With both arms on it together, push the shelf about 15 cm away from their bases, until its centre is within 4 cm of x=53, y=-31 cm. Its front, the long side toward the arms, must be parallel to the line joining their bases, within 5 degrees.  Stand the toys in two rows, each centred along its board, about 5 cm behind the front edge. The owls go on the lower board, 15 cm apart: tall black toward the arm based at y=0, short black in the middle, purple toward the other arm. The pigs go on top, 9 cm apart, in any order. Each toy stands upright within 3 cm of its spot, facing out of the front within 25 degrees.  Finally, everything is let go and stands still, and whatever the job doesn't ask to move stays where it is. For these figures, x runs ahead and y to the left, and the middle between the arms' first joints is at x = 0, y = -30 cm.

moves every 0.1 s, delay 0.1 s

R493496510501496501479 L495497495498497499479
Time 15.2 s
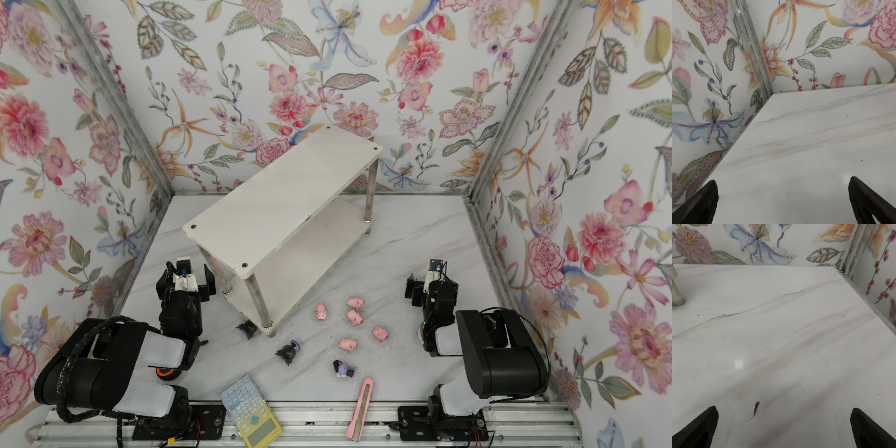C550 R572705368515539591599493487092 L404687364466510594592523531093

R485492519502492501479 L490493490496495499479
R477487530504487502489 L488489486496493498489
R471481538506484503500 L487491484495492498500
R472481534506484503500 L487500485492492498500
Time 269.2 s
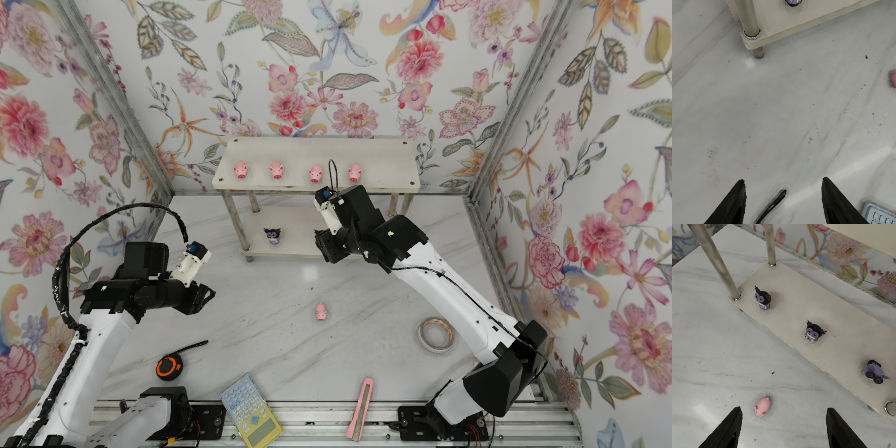C550 R498652358460572557582500558059 L425675340525583550590498457055

R496506502508515503500
R497507501509517504500
R495515497509518504500
R495507498509514504500
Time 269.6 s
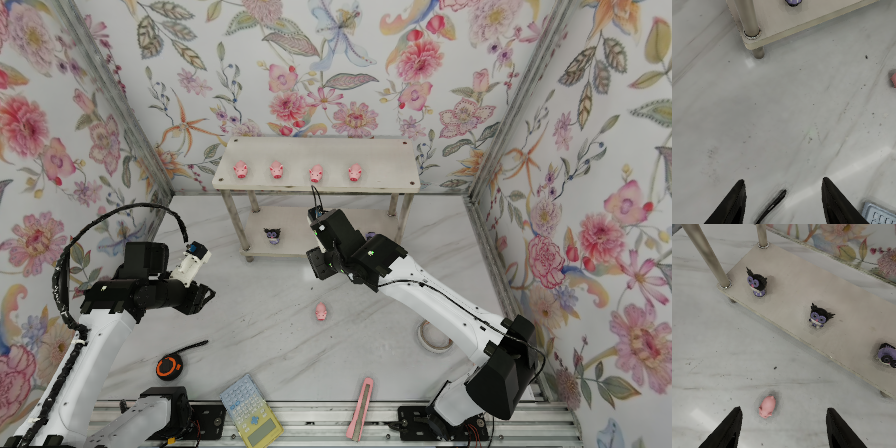C550 R496662355468573561587497550058 L425675340525583550590498457055

R498506500510515505500
R498507501510517506500
R498516497510518505500
R496519493510517505500
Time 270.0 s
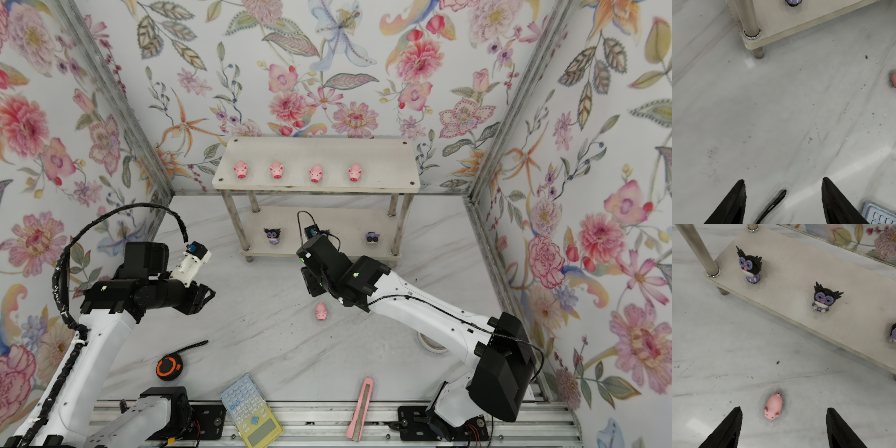C550 R494671351474572565591496541058 L425675340525583550590498457055

R498521494510518505500
R500518498510517505500
R500520497510517504500
R500524496510516504500
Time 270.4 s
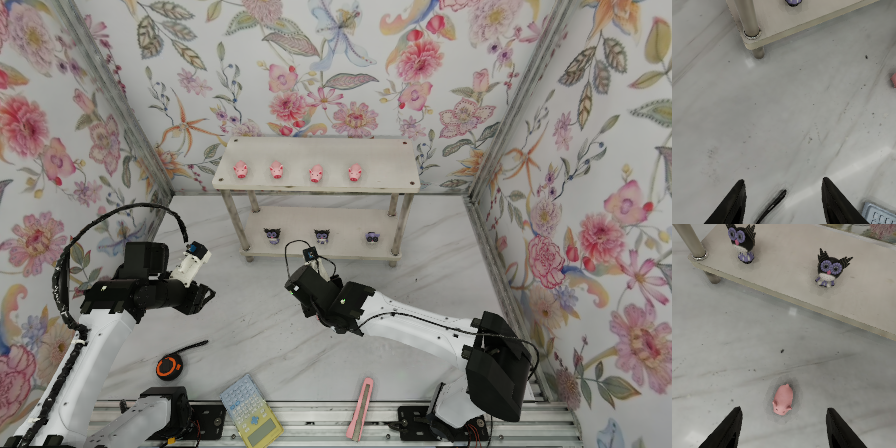C550 R492681345480570569595496531058 L425675340525583550590498457055

R500518498510514504500
R502519497510514504500
R502520496511514504500
R502513498510512504500
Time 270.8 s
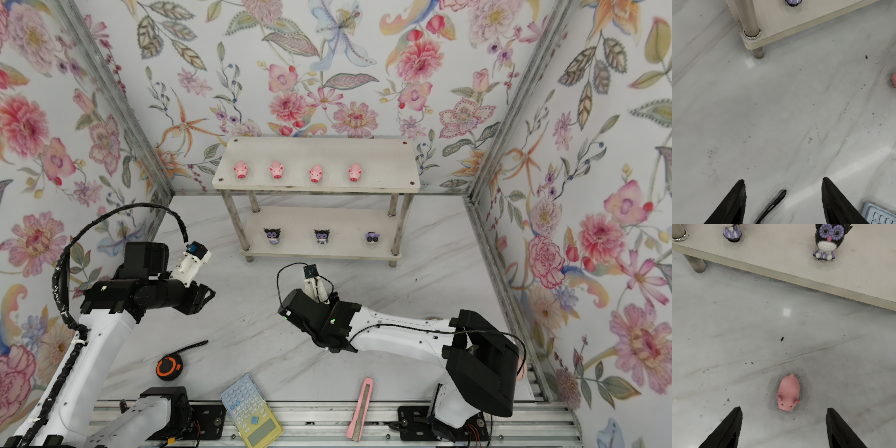C550 R492692341485567573597496523058 L425675340525583550590498457055

R503516496509512503500
R504513498510512504500
R504511498510511503500
R505512497509510502500
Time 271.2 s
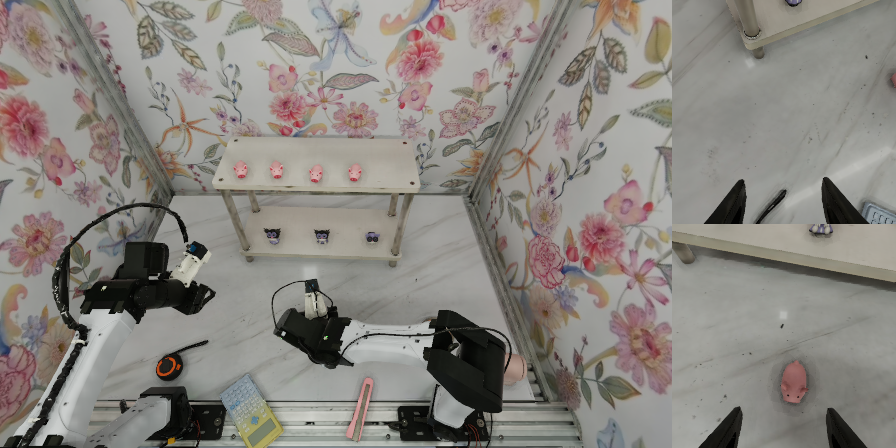C550 R492700337489566575598497518058 L425675340525583550590498457055

R505508500509509502500
R506507500509508502500
R506505501509507501500
R506503501509507501500
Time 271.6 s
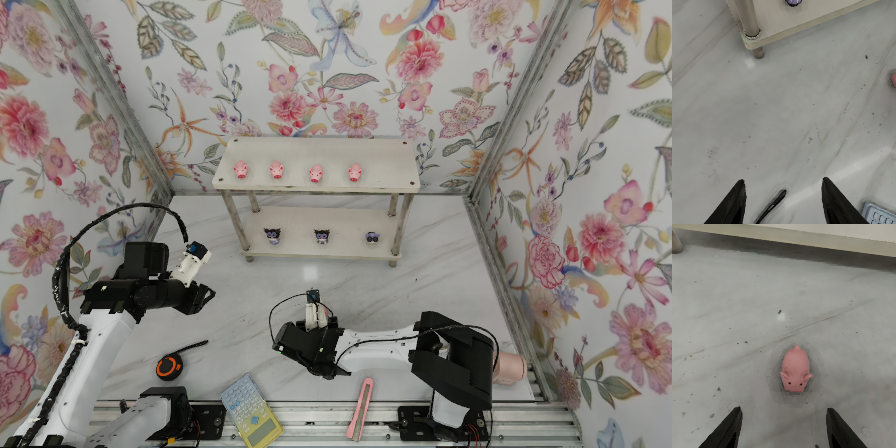C550 R492705335491564576599498513058 L425675340525583550590498457055

R505501502509507501500
R506501502508506501500
R506501502508506500500
R507501502508506500500
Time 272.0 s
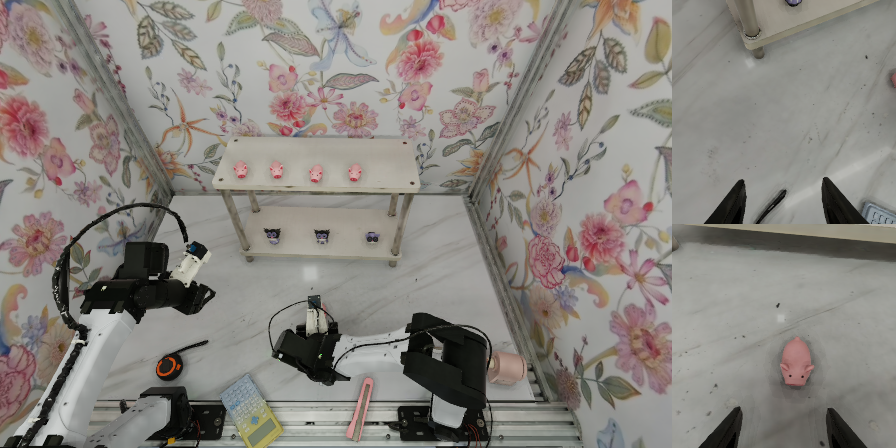C550 R492707334492563577599500511058 L425675340525583550590498457055

R506500502508505499500
R506498503508505499500
R506495504508504499500
R506494505507504499500
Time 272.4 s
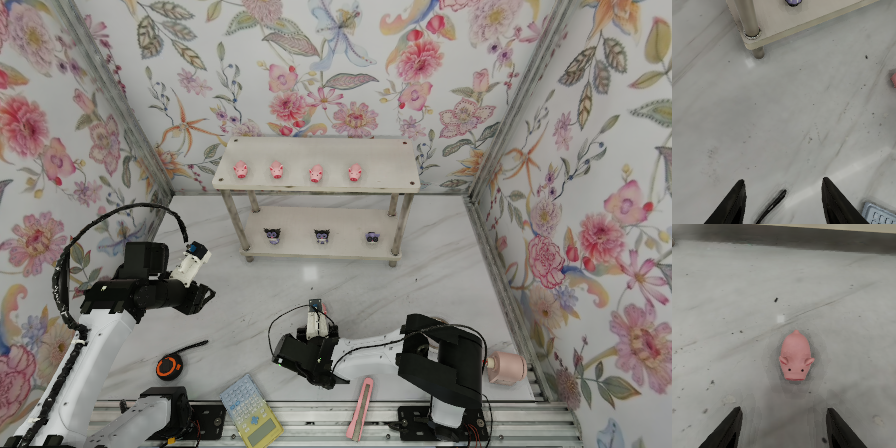C550 R492709333492562578600501510058 L425675340525583550590498457055

R506494505507504498500
R506494505507504498500
R506494505507503498500
R506494505506503498500
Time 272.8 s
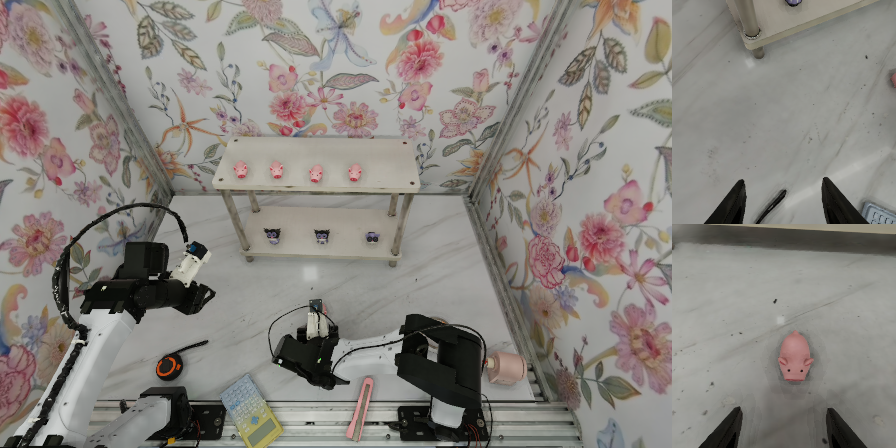C550 R493708333493561579600501508058 L425675340525583550590498457055

R505495504505502498500
R504497503504502498500
R502498501
hold
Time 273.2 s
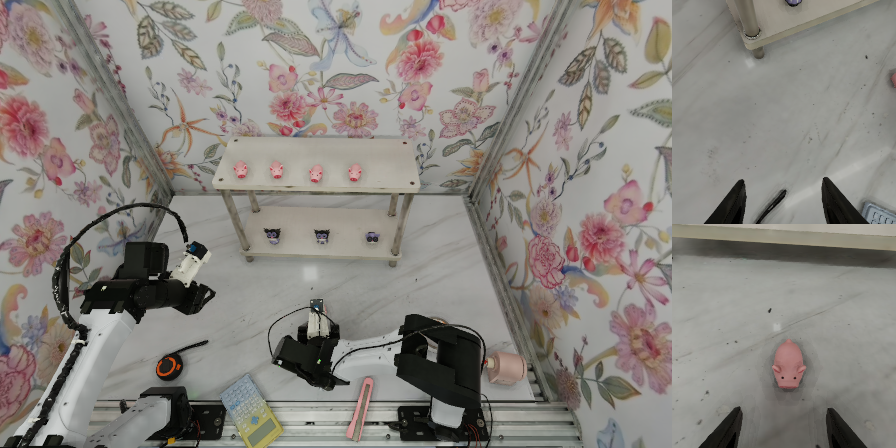C550 R494707334496557582600499506058 L425675340525583550590498457055

hold
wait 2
R501505508
R502510516501499499500
R501514522
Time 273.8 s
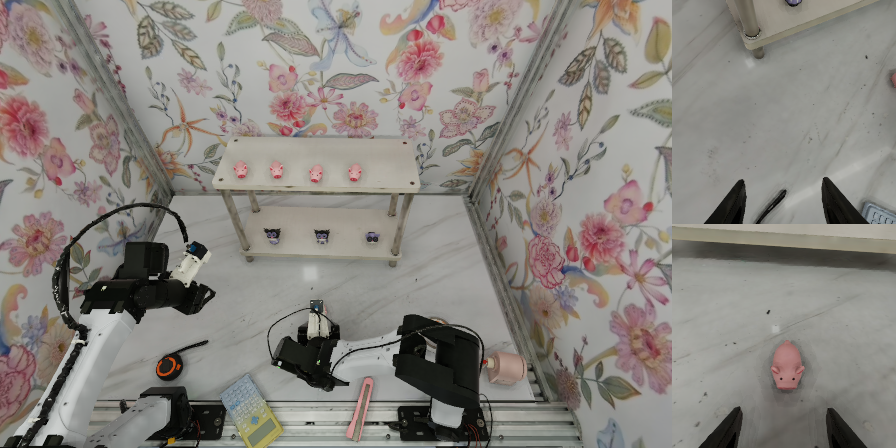C550 R494708335496556583600498506058 L425675340525583550590498457055

R500517525
R495514523
R492511520500497502500
R491510516499497502500
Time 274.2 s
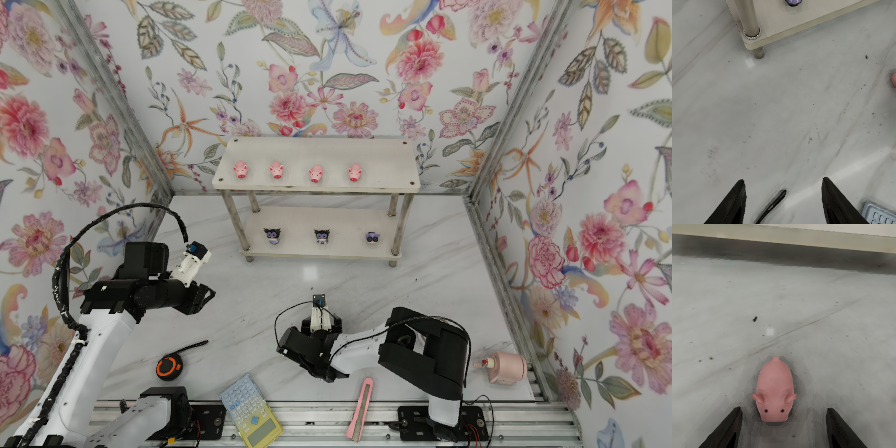C550 R496713342499555584600495504058 L425675340525583550590498457055

R492509514499497502500
R492506510498497503500
R492502506498497503500
R492500503498497504495
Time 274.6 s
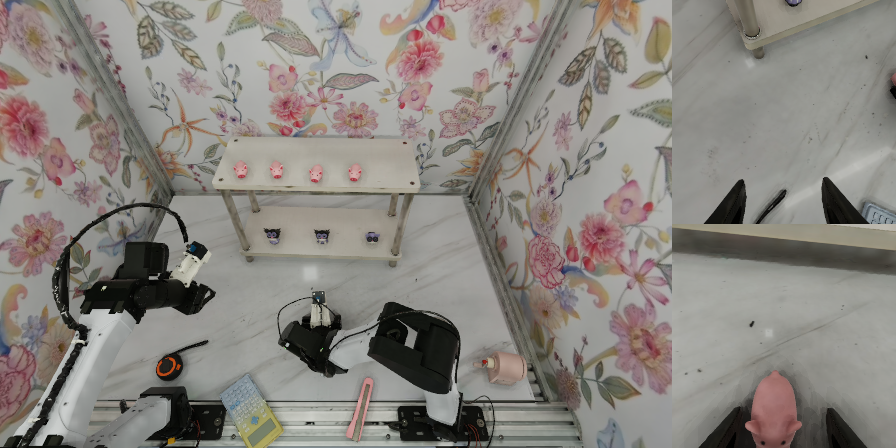C550 R495715345499554584600494504058 L425675340525583550590498457055

R493500502498497503495
R493500502498497503492
R494501502498497503492
R495500502499498503492
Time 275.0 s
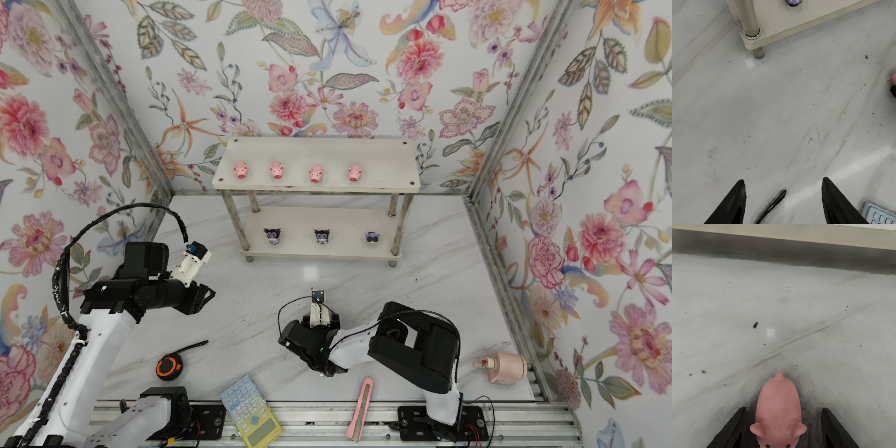C550 R494715345497555583600496506048 L425675340525583550590498457055

R497500501499499502492
R498500500499499501492
R500500500500500500492
R500500500500500500492
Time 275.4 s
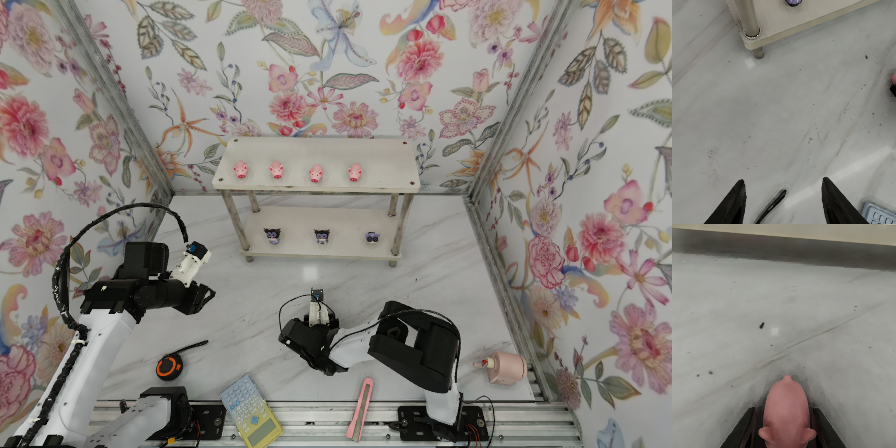C550 R493715346495556583600497507037 L425675340525583550590498457055

R501499500500500500492
R501499500500500500492
R501499500500500500492
R501499500500500500492
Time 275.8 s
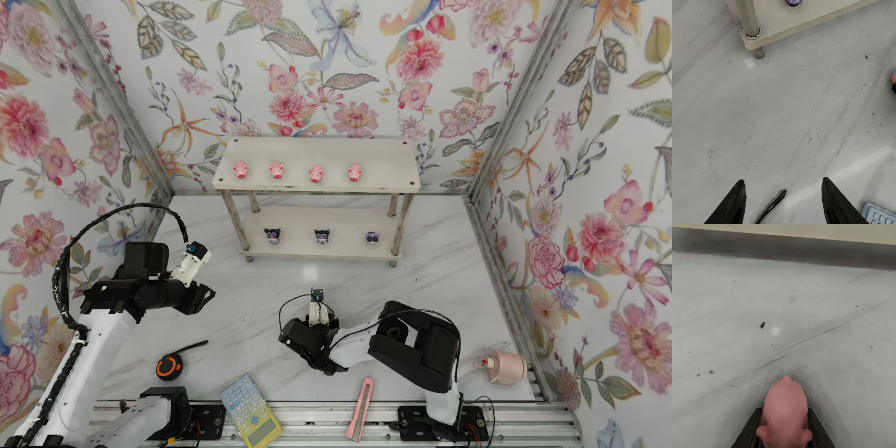C550 R493715346495556583600497508028 L425675340525583550590498457055

R501499500501500500492
R501499500501500500492
R500499500500500500495
R500499500500501500495
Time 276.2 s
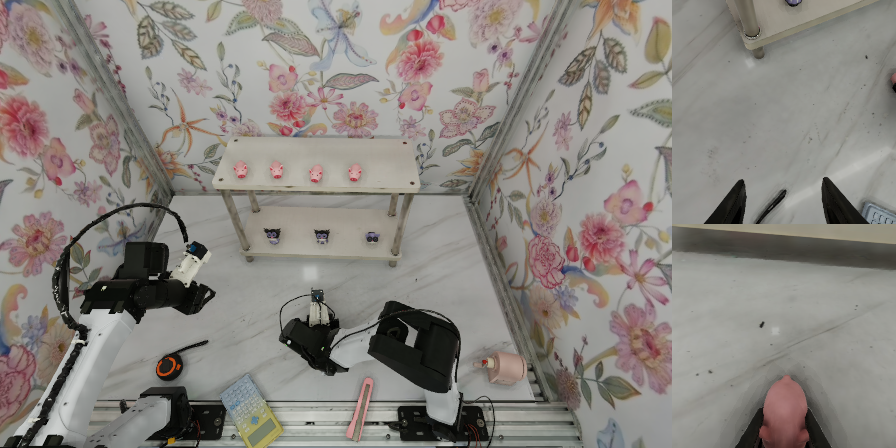C550 R494715346495556583600497508026 L425675340525583550590498457055

R500495500500501500506
R500492500
R500484501
R499477501
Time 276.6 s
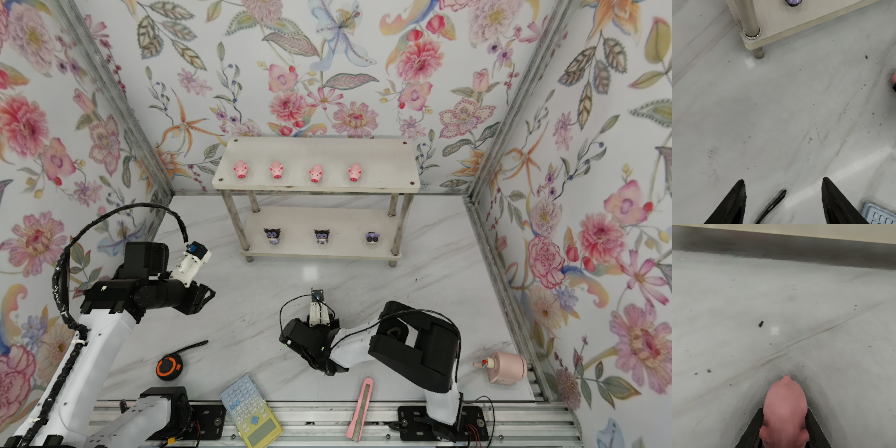C550 R494715345496556583600496508026 L425675340525583550590498457055

R498469501
R497464502
R499474501
R500485501
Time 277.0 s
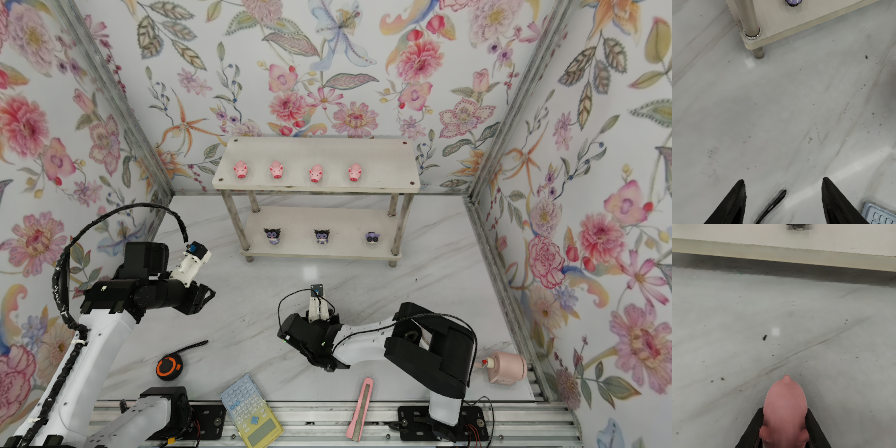C550 R493706346494555583600498508026 L425675340525583550590498457055

R501494500
R501496500
R499495501
R498495502
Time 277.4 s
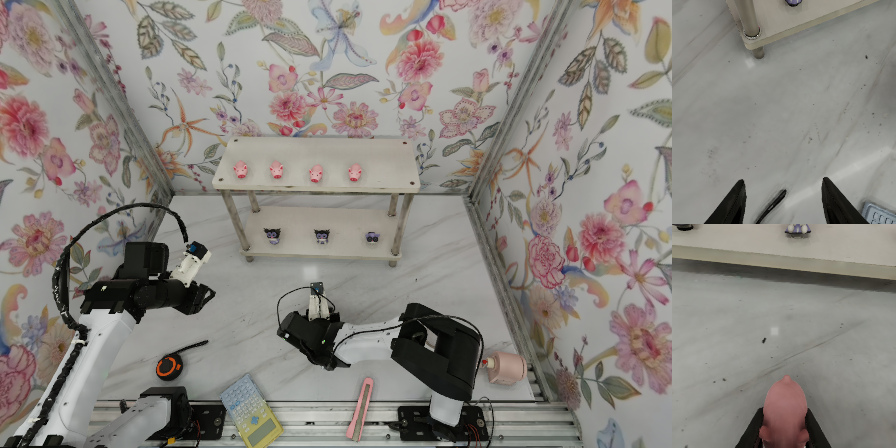C550 R494706345496556582600496508026 L425675340525583550590498457055

R498494502
R498495502
R500497501
R500498501
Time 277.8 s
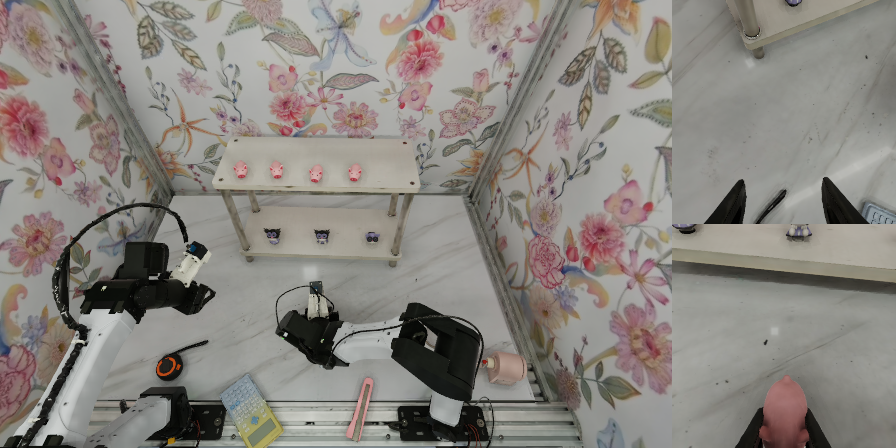C550 R493705346496556583600497508026 L425675340525583550590498457055

hold
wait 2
R502483506
R505468512500501499500
R508449519
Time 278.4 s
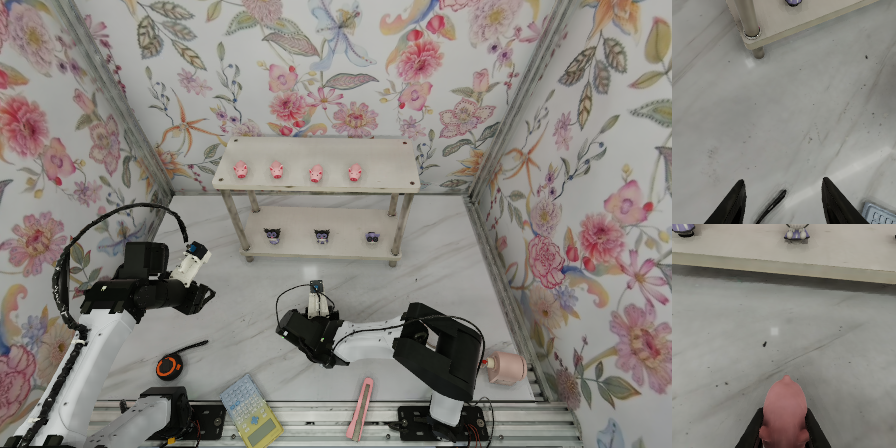C550 R494701347497556583600498505026 L425675340525583550590498457055

R511441520499500497500
R515443518497499495500
R517448515495497493500
R519452513493496492500
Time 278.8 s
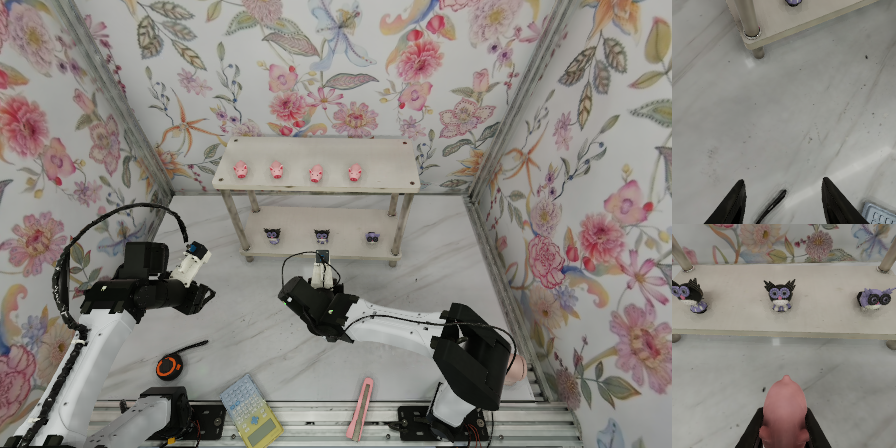C550 R498678356499552585600502500026 L425675340525583550590498457055

R519452512493496492500
R520451510493495493500
R521450508493494493500
R524451504494494494500
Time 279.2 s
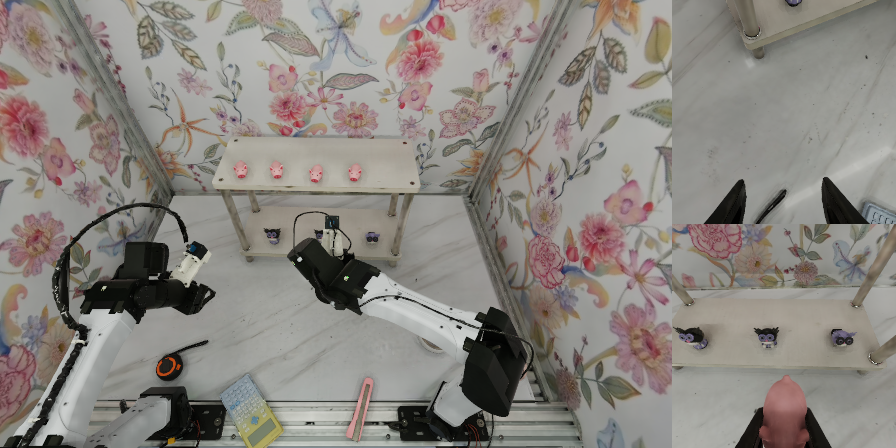C550 R505657363501554584600500499026 L425675340525583550590498457055

R524451501495494495500
R526452499496493495500
R527452498496493496500
R528454506496493496500
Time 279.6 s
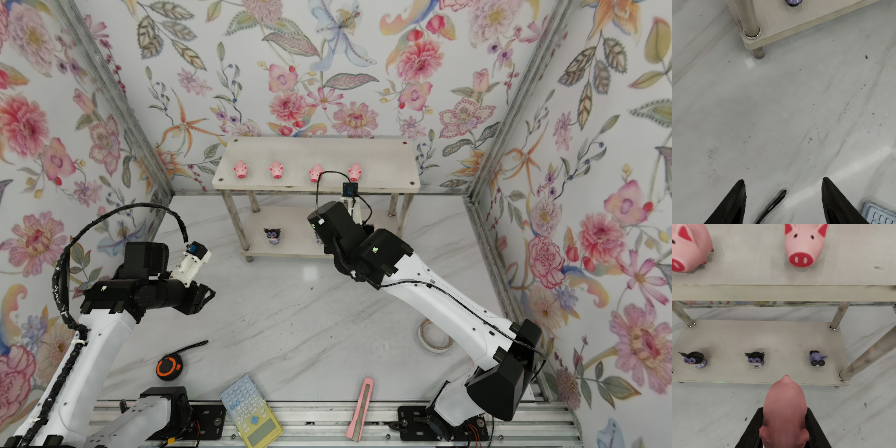C550 R515637366501553585600500499026 L425675340525583550590498457055

R527456513496493497500
R521471522495493496500
R512489530493492495500
R502506531491491494500
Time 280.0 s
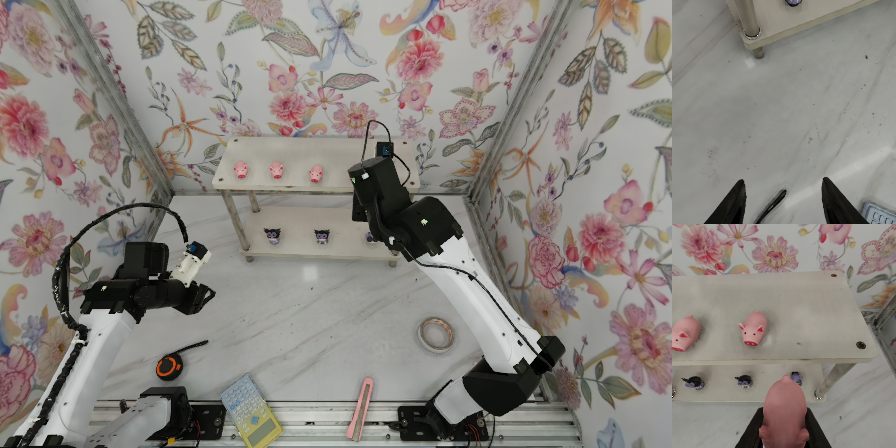C550 R528617371501550587600502497026 L425675340525583550590498457055

R501511535491491495500
R503507536493492497500
R500505529495492498500
R499507527496492499500
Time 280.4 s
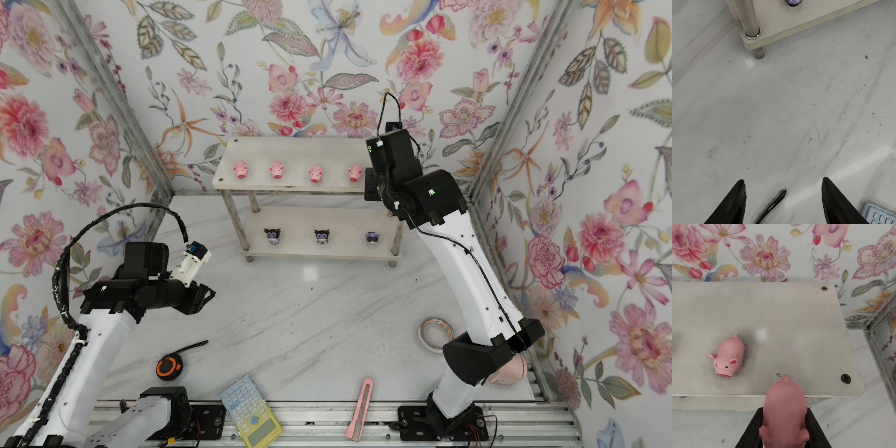C550 R534616382503554584600499497026 L425675340525583550590498457055

R498510526496492499500
R499510527497493499500
R500511527497494499500
R496512523497494500500
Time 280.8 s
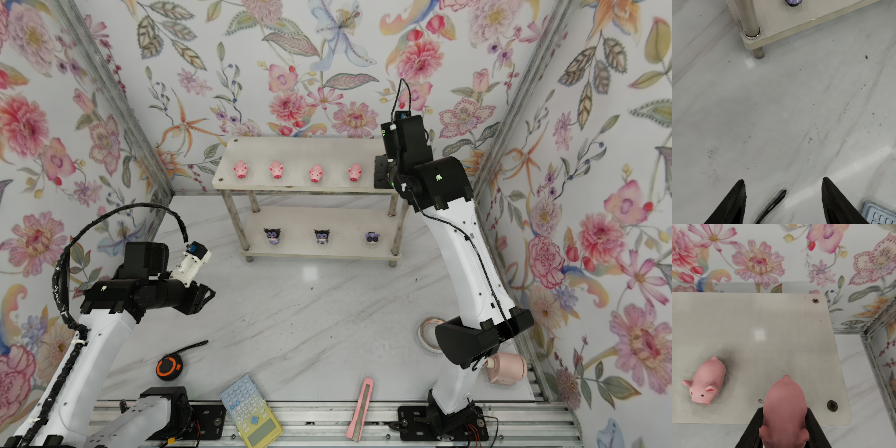C550 R538617387503555583600498498026 L425675340525583550590498457055

R495511522498494500500
R494512520498495500500
R493512519499495500500
R491513518499496500500
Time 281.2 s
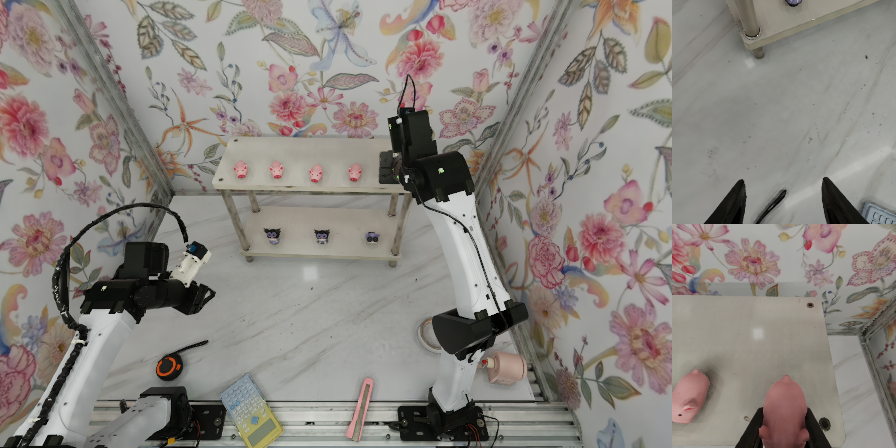C550 R540618391503556583600498498026 L425675340525583550590498457055

R491513518499496501500
R489516519499496501500
R489518519499497501500
R487519518500497501500
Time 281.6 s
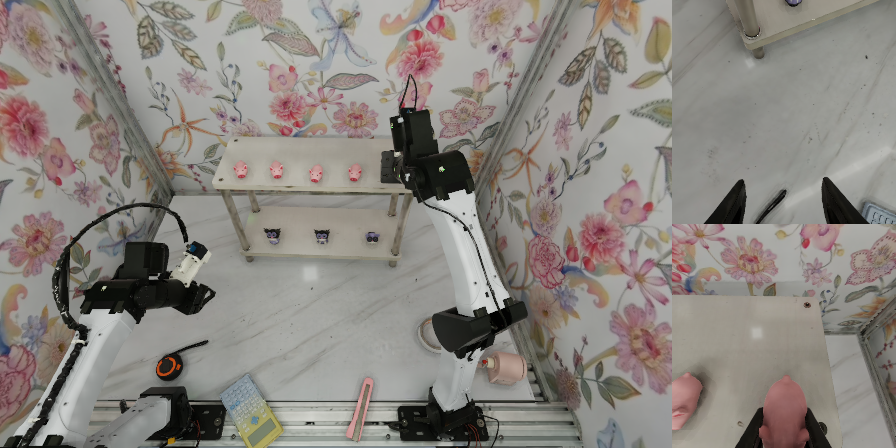C550 R541619392504557582600497498026 L425675340525583550590498457055

R487517517500497501500
R488512515502497501500
R489504512504497502500
R490504511504497502500
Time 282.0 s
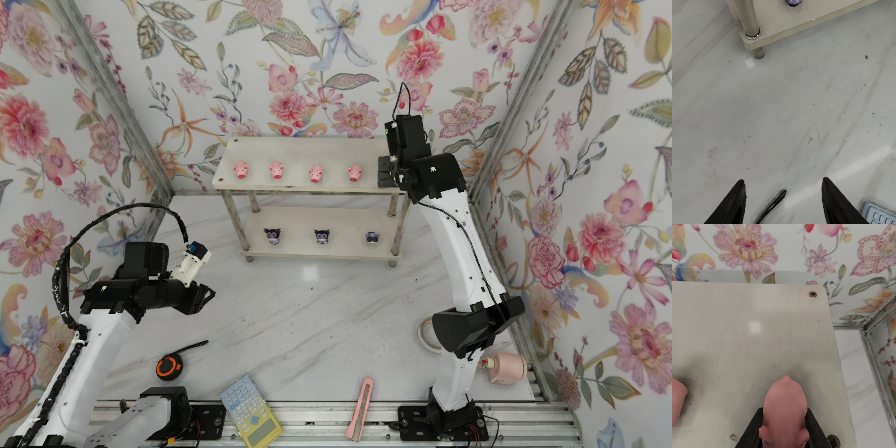C550 R540626394504560580600496498026 L425675340525583550590498457055

R491501508504497502500
R491497507505497503500
R491496506506497503500
R491497506505497503500
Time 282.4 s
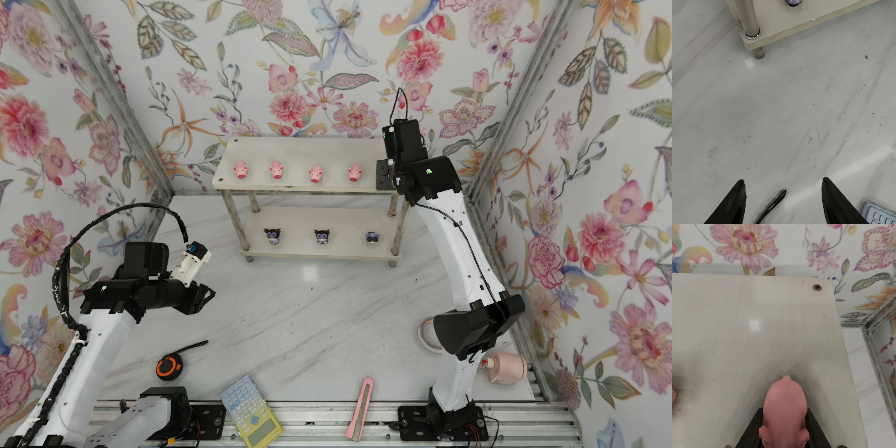C550 R540628394504560580600496498026 L425675340525583550590498457055

R491498507505497502500
R491498507505497502500
R491499507504497502500
R491498506504497502500
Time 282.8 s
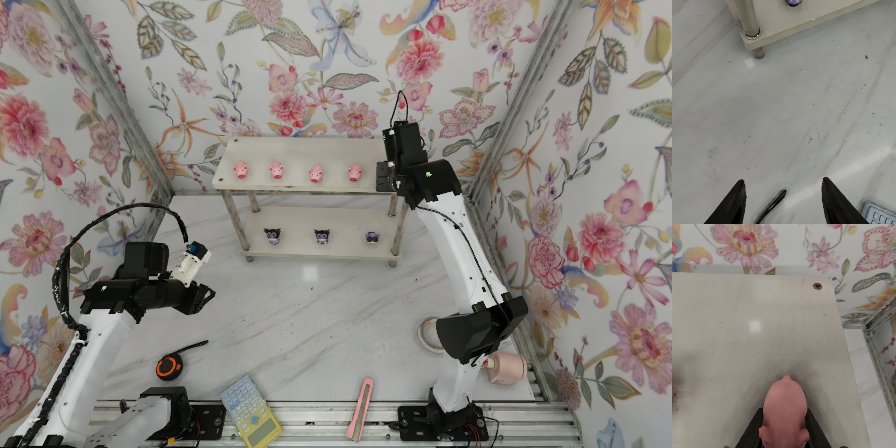C550 R540629394504560580600496498026 L425675340525583550590498457055

R491497506504497502500
R491497506504497502500
R491497506503497502500
R491497506503497502500
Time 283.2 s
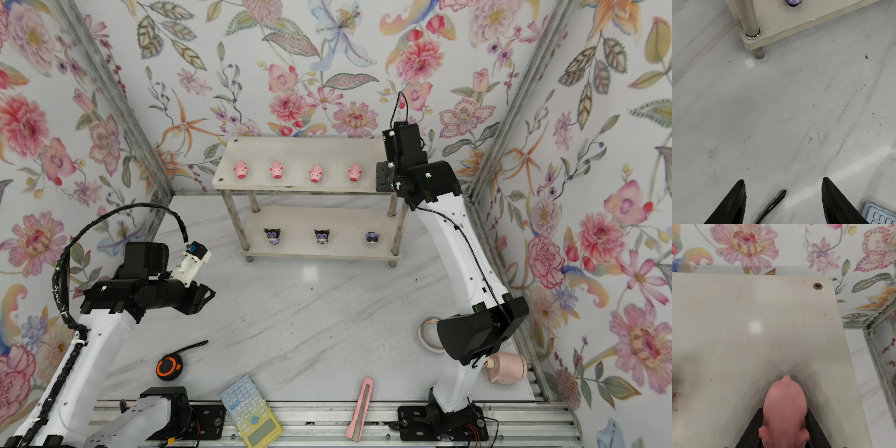C550 R540629395504559581600496498026 L425675340525583550590498457055

R492497505503497502500
R494499504502497501500
R495500503
R497498501
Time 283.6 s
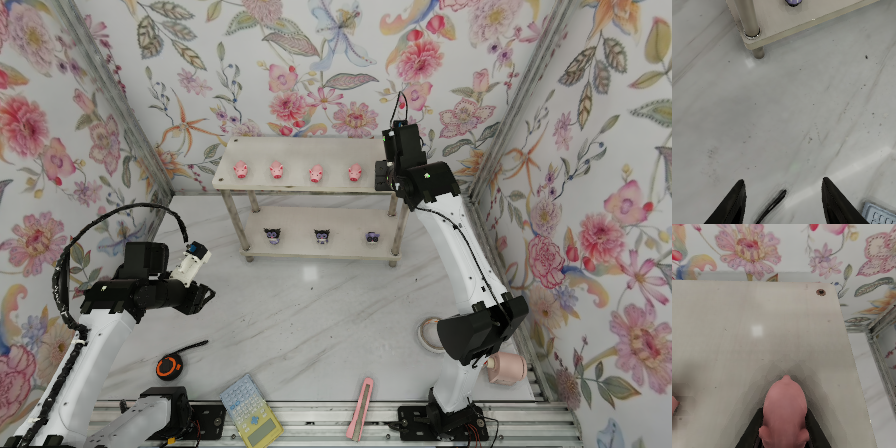C550 R539628396502557582600498499026 L425675340525583550590498457055

R498499500
hold
hold
hold
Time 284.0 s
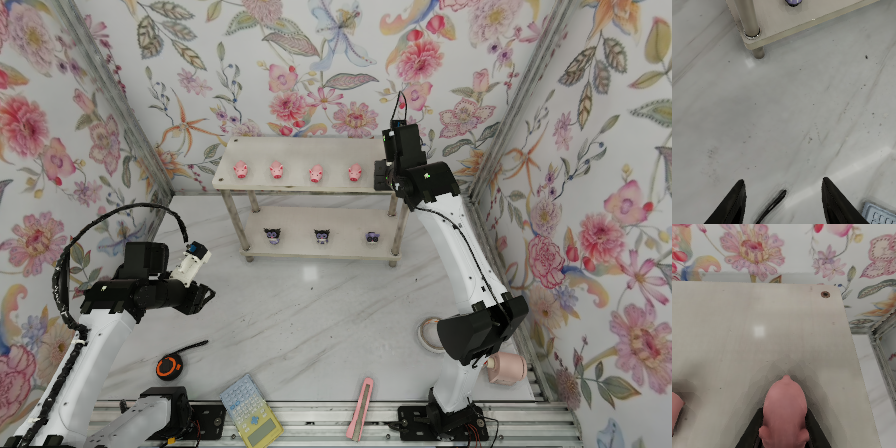C550 R538628396501557582600498500026 L425675340525583550590498457055

hold
R501499499500500500528
R501499499500500500528
R500499499500500500517
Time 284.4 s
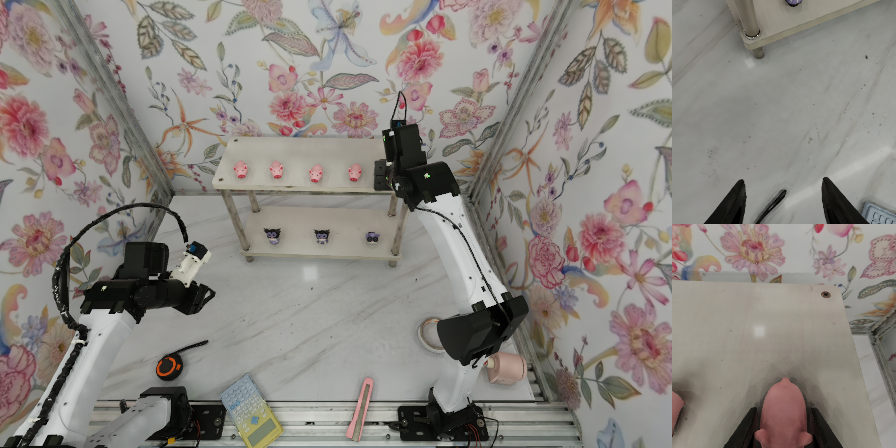C550 R538628396501557582600498500053 L425675340525583550590498457055

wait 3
R501494494
R501488488
R501478477
R501472468
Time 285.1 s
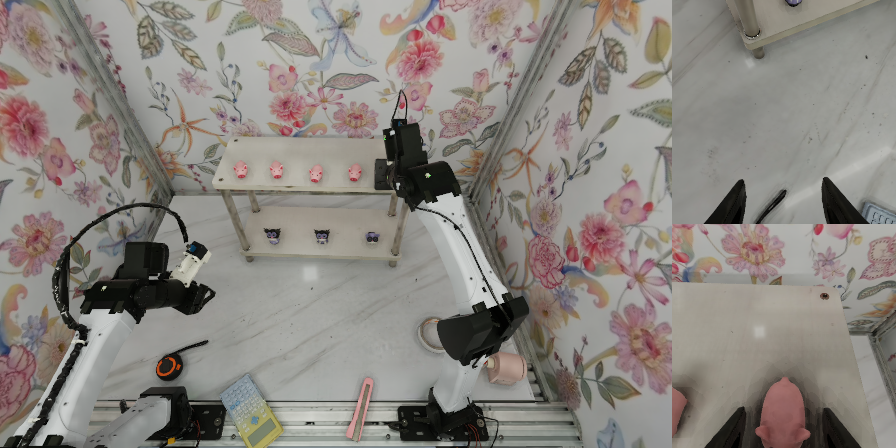C550 R538625395501556583600498500053 L425675340525583550590498457055

R505479458
R510491455497502499500
R513504458495503499500
R511510469494503498500
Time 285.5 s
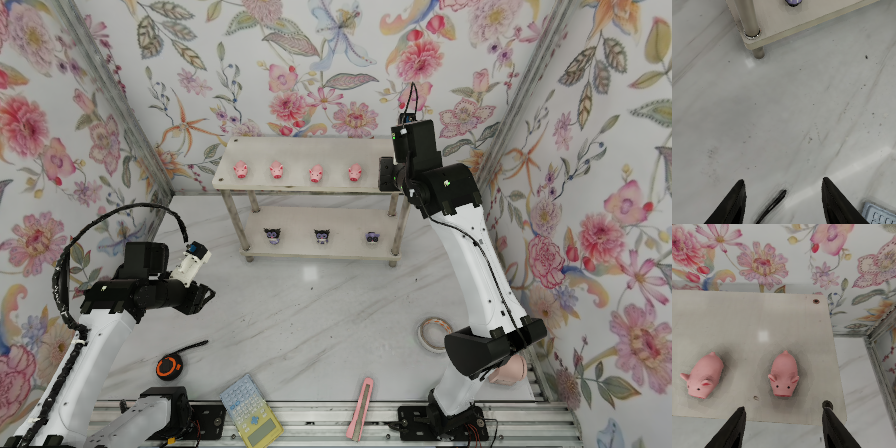C550 R540615381498553585600500502053 L425675340525583550590498457055

R508516479494503498500
R506518485494503498500
R505518487494503498500
R504513488496502498500
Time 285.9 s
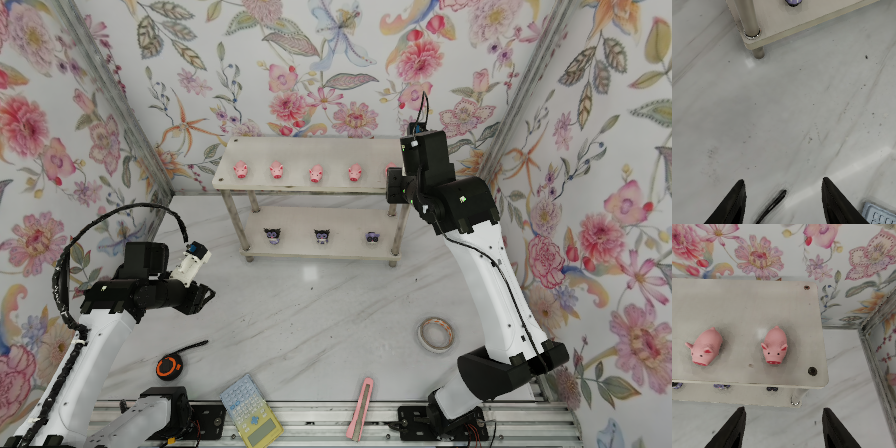C550 R542616375499555584600499502053 L425675340525583550590498457055

R504511489496502498500
R504512490496502498500
R504512492496502498500
R504514492496502498500
